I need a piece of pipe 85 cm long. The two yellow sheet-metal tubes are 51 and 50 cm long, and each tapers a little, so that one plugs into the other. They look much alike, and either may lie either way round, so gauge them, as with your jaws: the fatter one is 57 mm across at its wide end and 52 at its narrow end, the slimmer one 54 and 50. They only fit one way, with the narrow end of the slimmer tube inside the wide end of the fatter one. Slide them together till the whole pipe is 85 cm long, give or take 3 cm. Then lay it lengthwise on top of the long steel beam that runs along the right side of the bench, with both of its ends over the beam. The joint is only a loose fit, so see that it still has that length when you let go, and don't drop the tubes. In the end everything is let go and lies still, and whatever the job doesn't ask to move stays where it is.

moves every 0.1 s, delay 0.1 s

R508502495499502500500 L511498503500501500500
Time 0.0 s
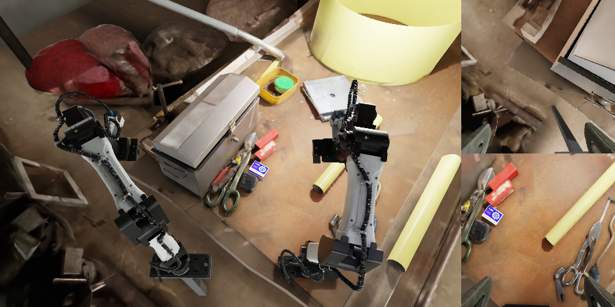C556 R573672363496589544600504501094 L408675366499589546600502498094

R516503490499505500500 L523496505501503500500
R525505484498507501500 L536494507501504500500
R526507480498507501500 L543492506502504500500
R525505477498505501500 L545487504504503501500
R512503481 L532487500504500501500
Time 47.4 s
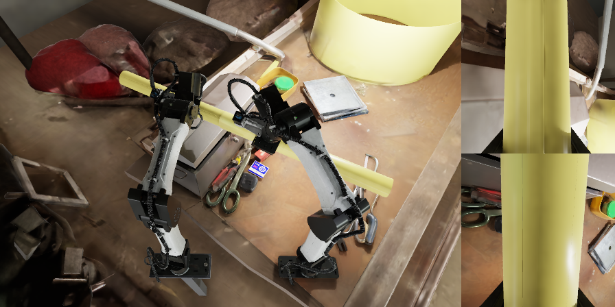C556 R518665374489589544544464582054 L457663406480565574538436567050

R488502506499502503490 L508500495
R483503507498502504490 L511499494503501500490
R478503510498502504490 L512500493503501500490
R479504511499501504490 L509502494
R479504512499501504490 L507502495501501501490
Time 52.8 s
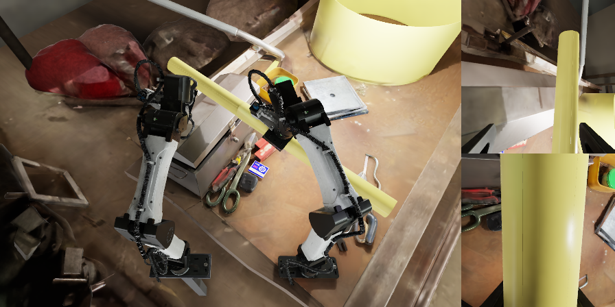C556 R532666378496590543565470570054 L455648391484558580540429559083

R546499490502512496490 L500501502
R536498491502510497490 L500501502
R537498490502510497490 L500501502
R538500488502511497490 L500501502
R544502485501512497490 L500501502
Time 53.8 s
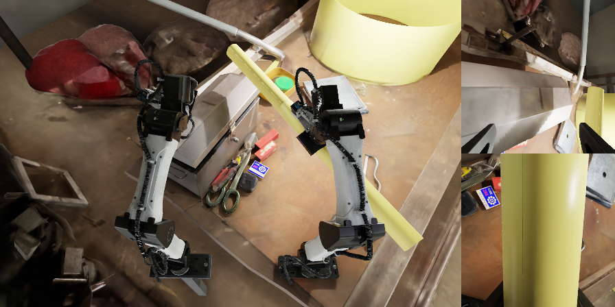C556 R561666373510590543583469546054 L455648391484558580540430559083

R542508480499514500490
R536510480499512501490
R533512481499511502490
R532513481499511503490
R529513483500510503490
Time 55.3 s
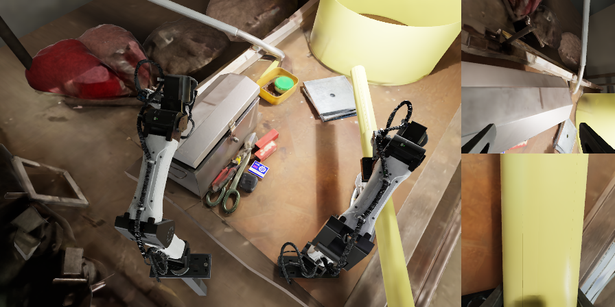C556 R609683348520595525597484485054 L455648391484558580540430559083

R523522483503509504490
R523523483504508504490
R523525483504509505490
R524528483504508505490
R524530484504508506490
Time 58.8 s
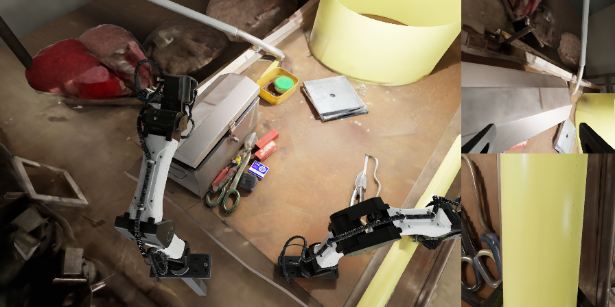C556 R645719316519595526574504433054 L455648391484558580540430559084

hold
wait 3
R500502499
R500505499
R500506499
R500507500
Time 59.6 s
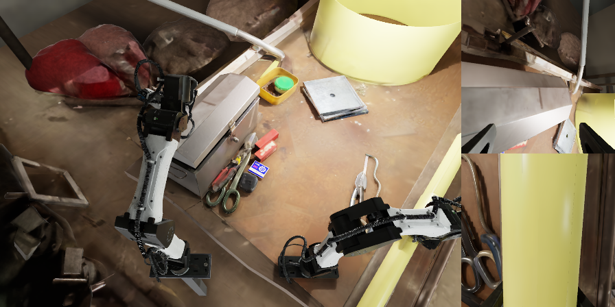C556 R645720316519595527574504433054 L455648391484558580540430559084

R501507500
R501505500
R501506500
R501508500
R501507500
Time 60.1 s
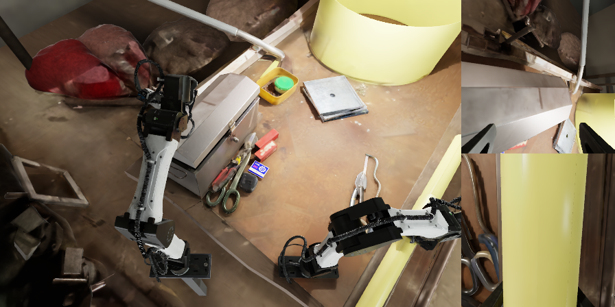C556 R645722316519594527574504433054 L455648391484558580540430559084

R501508500
R502508500
R502507500
R502508500
R502509500
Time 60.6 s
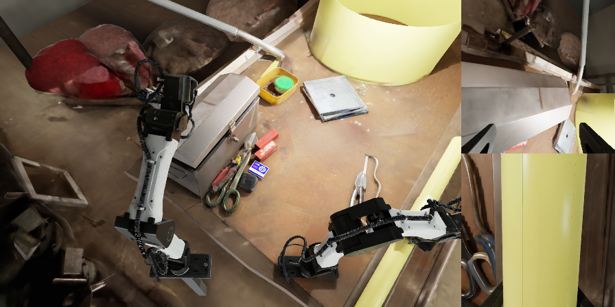C556 R645724316519594527574504433054 L455648391484558580540430559084

R502508500
R501510500
R500500500500500500490
R500500500
hold
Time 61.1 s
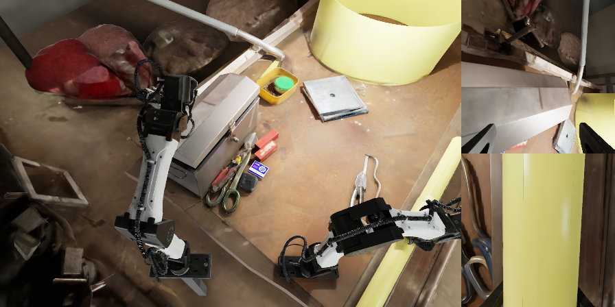C556 R646724316521594527575502434054 L455648391484558580540430559084

hold
R499500499500500500514
hold
R499500499500500501496
R495503497498501503487
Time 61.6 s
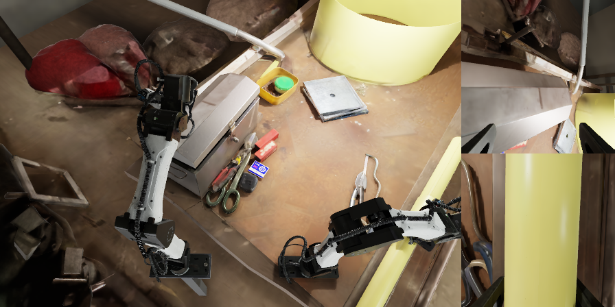C556 R647723318524592530575502434060 L455648391484558580540430559084

R493504495497501503494
R493504495497501503500
R494504494497501503500
R494504495497501503500
R494504495497501503500
R495503496497501503500
R495503496497501502500
R495503496497501502500
R496503495498501502500
R496503496498501502507
R496503497498501502507
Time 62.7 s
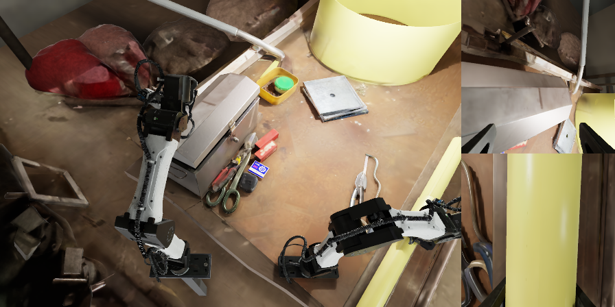C556 R647724317523593529575502434056 L455648391484558580540430559084

R497502500499500501505
R502499502
R503498504
R503498504
R503499504502499499513
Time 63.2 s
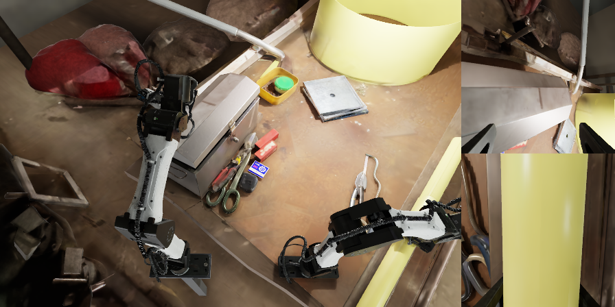C556 R645725315521594525574502433062 L455648391484558580540430559084

R502499504502499499513
R502499503502499499507
R502499503
R502499503
R502499503
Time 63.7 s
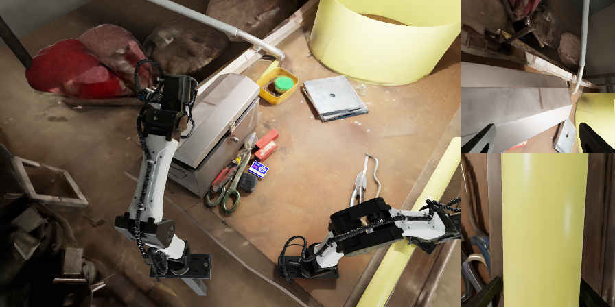C556 R645725316521594526574502433074 L455648391484558580540430559084

R502487502
R502476501
R497454495
R491436489
R484438486
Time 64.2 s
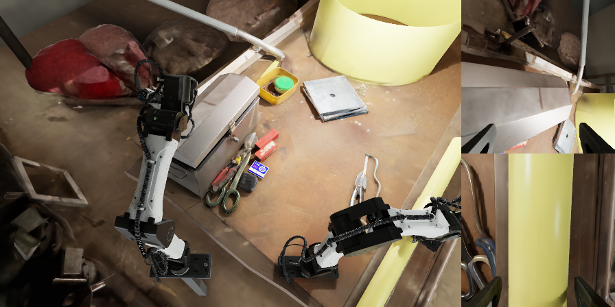C556 R647714316524593528575500434074 L455648391484558580540430559084

R479450485500500503500
R478476490499500506500
R481492494499499507500
R486498497499499506500
R491497497500499504500
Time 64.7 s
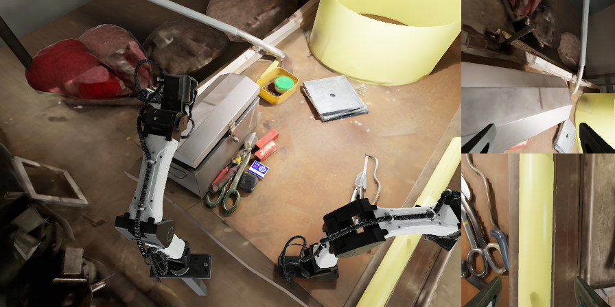C556 R644703313524593528575501434074 L455648391484558580540430559084

R495496498
R497495498
R498496499
R498498499
hold
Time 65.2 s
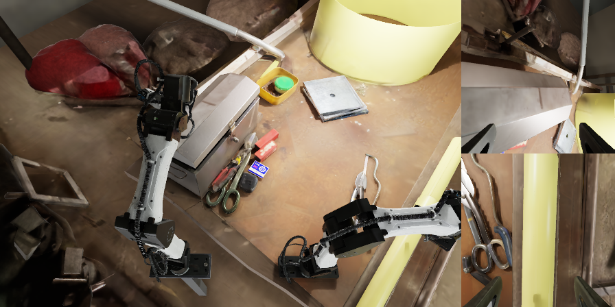C556 R642702312522593528575502434074 L455648391484558580540430559084

hold
hold
hold
hold
hold
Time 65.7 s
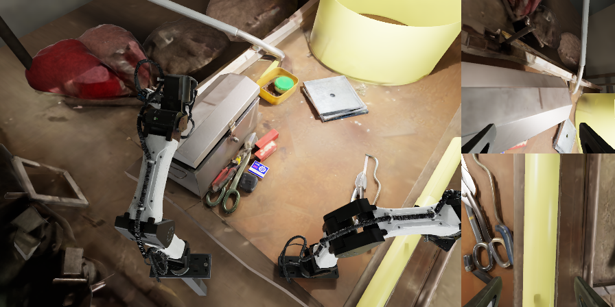C556 R642702312521594528575503434074 L455648391484558580540430559084

hold
hold
hold
hold
hold
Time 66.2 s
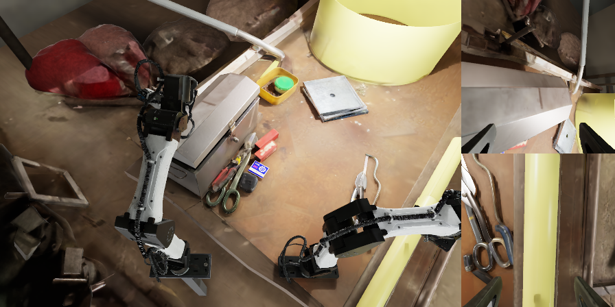C556 R642702312521594528575503434074 L455648391484558580540430559084

hold
hold
hold
hold
hold
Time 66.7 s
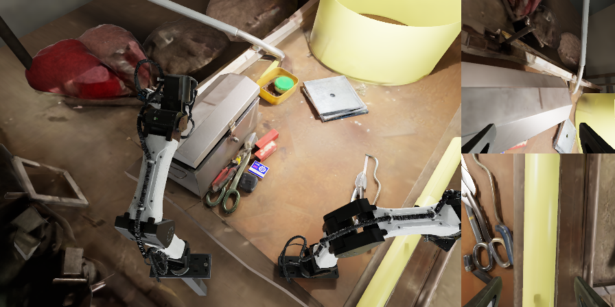C556 R642702312521594528575503434074 L455648391484558580540430559084

done
